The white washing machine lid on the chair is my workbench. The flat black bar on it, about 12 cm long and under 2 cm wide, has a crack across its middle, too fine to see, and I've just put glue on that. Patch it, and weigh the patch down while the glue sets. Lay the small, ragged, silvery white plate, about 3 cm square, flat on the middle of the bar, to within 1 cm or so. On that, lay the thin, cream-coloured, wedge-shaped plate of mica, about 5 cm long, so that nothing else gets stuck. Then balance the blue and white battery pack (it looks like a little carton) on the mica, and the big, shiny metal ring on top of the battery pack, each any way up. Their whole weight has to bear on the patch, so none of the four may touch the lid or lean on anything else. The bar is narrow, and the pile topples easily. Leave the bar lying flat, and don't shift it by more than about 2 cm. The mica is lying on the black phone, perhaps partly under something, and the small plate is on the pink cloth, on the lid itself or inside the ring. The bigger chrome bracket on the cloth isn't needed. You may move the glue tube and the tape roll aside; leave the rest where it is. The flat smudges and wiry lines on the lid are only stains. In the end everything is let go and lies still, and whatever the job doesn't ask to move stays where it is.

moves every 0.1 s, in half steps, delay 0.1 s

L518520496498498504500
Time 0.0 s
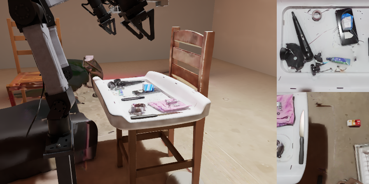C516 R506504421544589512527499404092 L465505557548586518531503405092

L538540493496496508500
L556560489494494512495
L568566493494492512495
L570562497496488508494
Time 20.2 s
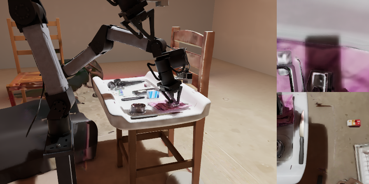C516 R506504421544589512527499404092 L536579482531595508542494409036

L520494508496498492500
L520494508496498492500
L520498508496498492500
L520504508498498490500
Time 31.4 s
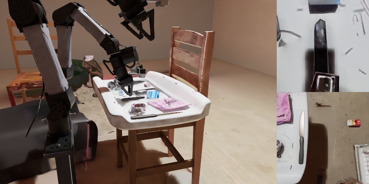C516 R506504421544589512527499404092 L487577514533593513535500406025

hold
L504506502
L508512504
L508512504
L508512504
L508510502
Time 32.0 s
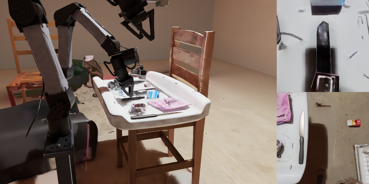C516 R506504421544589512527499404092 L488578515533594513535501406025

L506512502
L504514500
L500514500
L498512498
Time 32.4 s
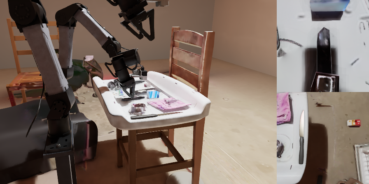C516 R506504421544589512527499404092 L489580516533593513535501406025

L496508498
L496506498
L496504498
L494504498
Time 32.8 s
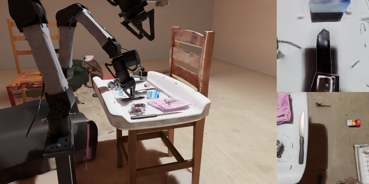C516 R506504421544589512527499404092 L490580516534593513535501406025

L494506498
L494504498
L496502498
hold
hold
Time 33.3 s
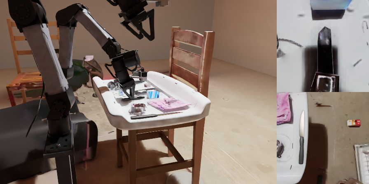C516 R506504421544589512527499404092 L489581516533593513535501406025

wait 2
L500500498500502500534
L500500498500502500534
L500500498500500500519
hold
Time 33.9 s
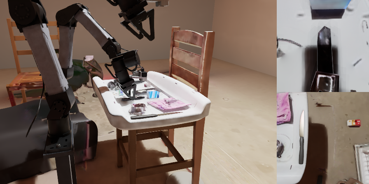C516 R506504421544589512527499404092 L489581516533593513535501406058

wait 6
L500484498
L500468498
L500446500
L502424500
L510410508500506498500
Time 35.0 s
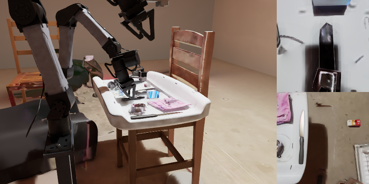C516 R506504421544589512527499404092 L488580516531594514535502406058

L510410516500512500500
L506436526502528506500
L500460530504540512500
L500478528506550514500
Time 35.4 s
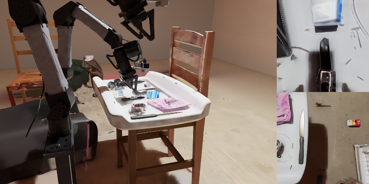C516 R506504421544589512527499404092 L492570519533594512530501404058

L504486526506556514500
L508492526506560514500
L510498528506560516500
L508498530506562516505
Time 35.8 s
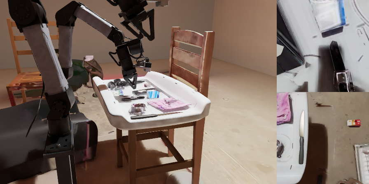C516 R506504421544589512527499404092 L494569524530595507507505400058

L510494528506562516505
L508492528506562516500
L508494528504562518500
L504496530504562518500
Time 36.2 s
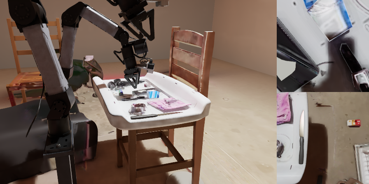C516 R506504421544589512527499404092 L498569530525597503480509402063

L502496530504562518500
L500496530504562520500
L500494528504562520500
L500496528502560520500
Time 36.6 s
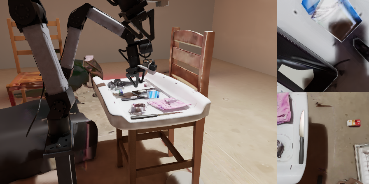C516 R506504421544589512527499404092 L502569536519598501454510412063

L494498528502560520500
L494498528502560520505
L492498526502556520505
L490496518500544518500
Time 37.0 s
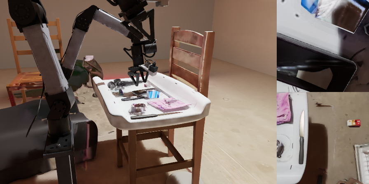C516 R506504421544589512527499404092 L506569541513599500429509430067

L486496516500538518500
L484496514500534518500
L486496516500532516500
L486498516500528516500
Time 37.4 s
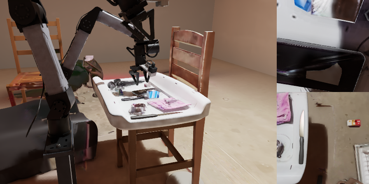C516 R506504421544589512527499404092 L508569543509600499419507441067

L484498518502526516500
L486498518502526516500
L482496514502520514500
L482496512500512514500
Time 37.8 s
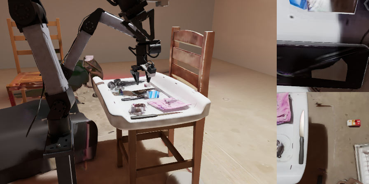C516 R506504421544589512527499404092 L509570544506600498413505451067

L478496508500508512500
L480496506500504512500
L480498506500502512500
L480498506500502510500
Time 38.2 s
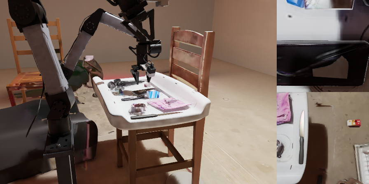C516 R506504421544589512527499404092 L509570545505600498411503455067

L484498504500502510500
L486498502500500508500
L492498500
L494500500
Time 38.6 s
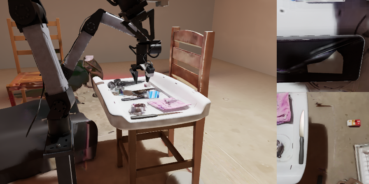C516 R506504421544589512527499404092 L507569545501600498411500455067

hold
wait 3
L504520498500500498500
L506536498
L508542496500502498500
